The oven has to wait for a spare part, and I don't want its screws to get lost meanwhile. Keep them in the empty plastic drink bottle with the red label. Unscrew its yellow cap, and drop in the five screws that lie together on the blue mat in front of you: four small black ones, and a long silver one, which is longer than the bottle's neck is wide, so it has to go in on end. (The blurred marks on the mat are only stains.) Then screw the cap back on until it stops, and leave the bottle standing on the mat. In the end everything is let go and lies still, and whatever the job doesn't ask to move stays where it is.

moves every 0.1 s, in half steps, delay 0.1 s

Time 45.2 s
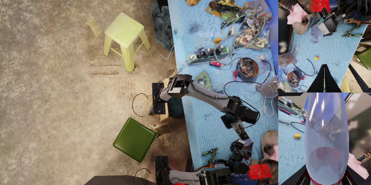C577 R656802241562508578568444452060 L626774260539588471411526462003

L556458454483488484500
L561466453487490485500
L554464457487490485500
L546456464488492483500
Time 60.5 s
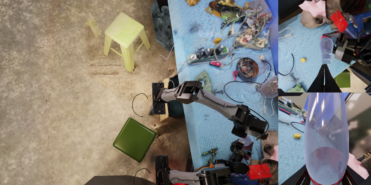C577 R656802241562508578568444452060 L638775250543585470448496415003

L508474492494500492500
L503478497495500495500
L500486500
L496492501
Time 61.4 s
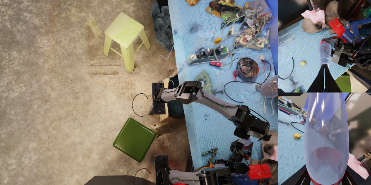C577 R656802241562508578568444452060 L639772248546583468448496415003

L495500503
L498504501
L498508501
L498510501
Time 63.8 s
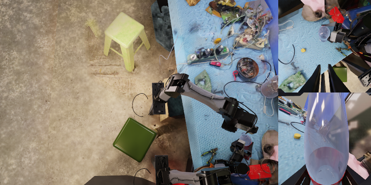C577 R656802241562508578568444452060 L621771258539588471451494413021

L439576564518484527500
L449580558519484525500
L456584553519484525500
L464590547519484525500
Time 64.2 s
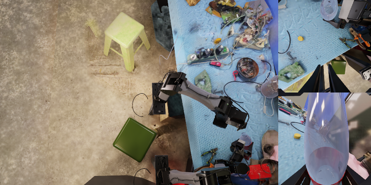C577 R656802241562508578568444452060 L610784266527594480456494410021

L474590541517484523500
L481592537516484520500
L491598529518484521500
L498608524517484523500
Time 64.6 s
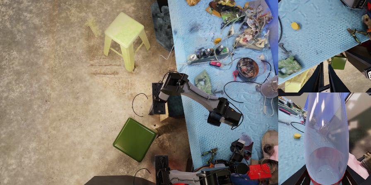C577 R656802241562508578568444452060 L606795270519597486461495408021

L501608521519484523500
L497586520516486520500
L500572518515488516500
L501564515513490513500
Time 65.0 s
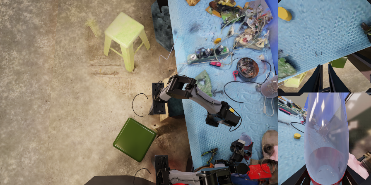C577 R656802241562508578568444452060 L607807270512599491466496406021

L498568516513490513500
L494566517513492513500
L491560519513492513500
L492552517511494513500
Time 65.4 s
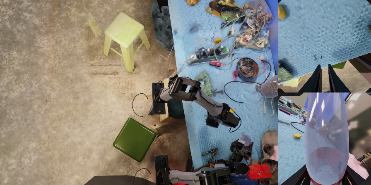C577 R656802241562508578568444452060 L608812270510599492468496405021

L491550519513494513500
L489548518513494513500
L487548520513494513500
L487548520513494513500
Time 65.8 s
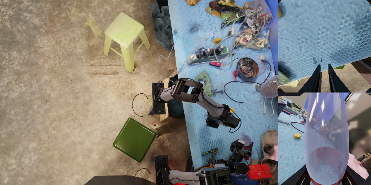C577 R656802241562508578568444452060 L609815270509599493469496405021

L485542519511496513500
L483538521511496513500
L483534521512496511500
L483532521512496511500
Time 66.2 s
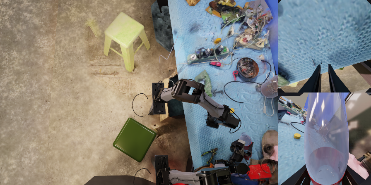C577 R656802241562508578568444452060 L609817269509599493469496405021

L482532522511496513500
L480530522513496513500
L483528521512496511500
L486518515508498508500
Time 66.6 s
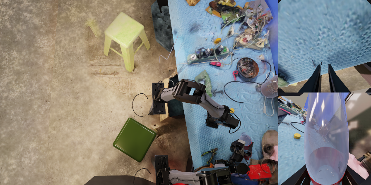C577 R656802241562508578568444452060 L609819270507600495470498405021

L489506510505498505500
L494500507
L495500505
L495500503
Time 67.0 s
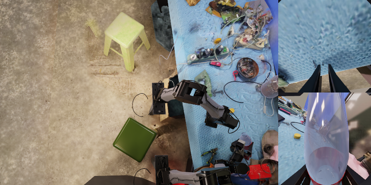C577 R656802241562508578568444452060 L608821272505600498471500404021

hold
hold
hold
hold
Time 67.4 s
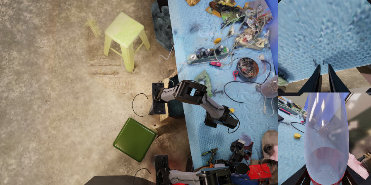C577 R656802241562508578568444452060 L607821272504600499471500404021

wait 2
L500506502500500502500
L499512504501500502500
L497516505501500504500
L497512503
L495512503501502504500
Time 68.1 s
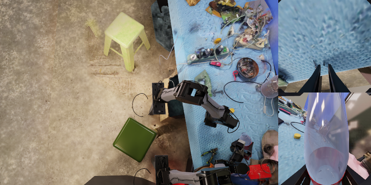C577 R656802241562508578568444452060 L607823273502600500472500404021

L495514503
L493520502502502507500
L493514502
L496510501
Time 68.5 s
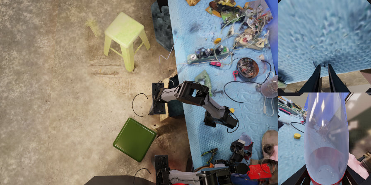C577 R656802241562508578568444452060 L606824273500600501472501404021

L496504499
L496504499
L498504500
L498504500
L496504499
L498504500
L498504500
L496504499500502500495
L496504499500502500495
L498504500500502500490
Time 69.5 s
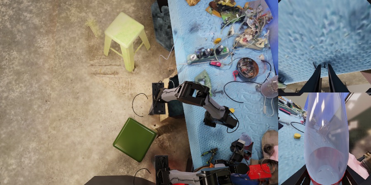C577 R656802241562508578568444452060 L606825273499600501472501404018

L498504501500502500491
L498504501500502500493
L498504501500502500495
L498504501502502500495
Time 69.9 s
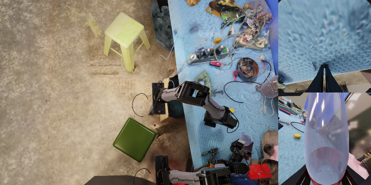C577 R656802241562508578568444452060 L606825273499600500472500404003

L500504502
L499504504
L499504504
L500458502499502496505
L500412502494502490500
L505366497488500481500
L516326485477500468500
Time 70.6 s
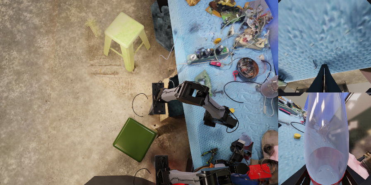C577 R656802241562508578568444452060 L604821274498600501472500404003

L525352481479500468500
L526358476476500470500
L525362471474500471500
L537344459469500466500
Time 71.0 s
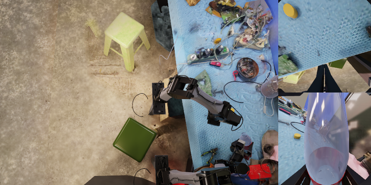C577 R656802241562508578568444452060 L608803272512599494472498404003

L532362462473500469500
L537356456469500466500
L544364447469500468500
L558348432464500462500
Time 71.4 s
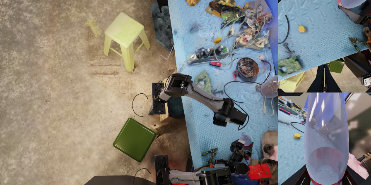C577 R656802241562508578568444452060 L614788269525596487471494404003

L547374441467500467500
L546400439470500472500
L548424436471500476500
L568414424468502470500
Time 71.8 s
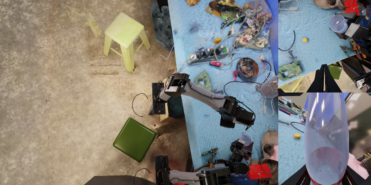C577 R656802241562508578568444452060 L620777264536591480471490405003

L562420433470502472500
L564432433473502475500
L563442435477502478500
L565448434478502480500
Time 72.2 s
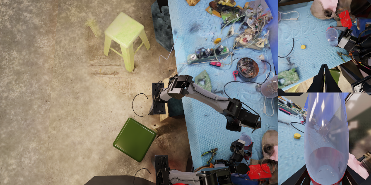C577 R656802241562508578568444452060 L629773258542587475471487405003

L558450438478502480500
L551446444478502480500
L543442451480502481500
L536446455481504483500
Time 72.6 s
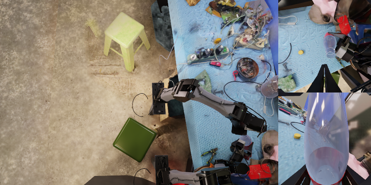C577 R656802241562508578568444452060 L635774254543586474471486405003

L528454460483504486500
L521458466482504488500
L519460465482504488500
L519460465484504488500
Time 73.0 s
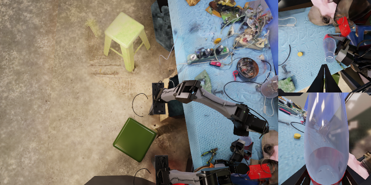C577 R656802241562508578568444452060 L637775253543587474471486405003

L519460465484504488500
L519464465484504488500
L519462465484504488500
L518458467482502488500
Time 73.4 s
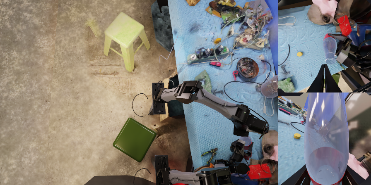C577 R656802241562508578568444452060 L637777253542587475471486405003

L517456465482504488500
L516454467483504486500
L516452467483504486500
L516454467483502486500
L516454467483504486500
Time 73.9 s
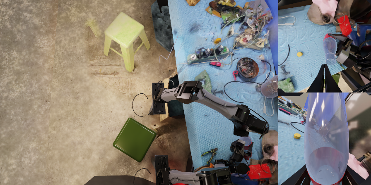C577 R656802241562508578568444452060 L637777252542587474471486405003

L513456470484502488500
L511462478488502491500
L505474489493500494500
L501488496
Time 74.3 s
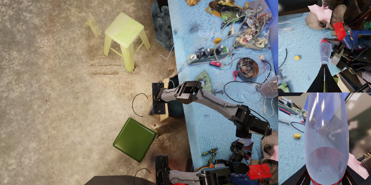C577 R656802241562508578568444452060 L639772249546583469469482407003

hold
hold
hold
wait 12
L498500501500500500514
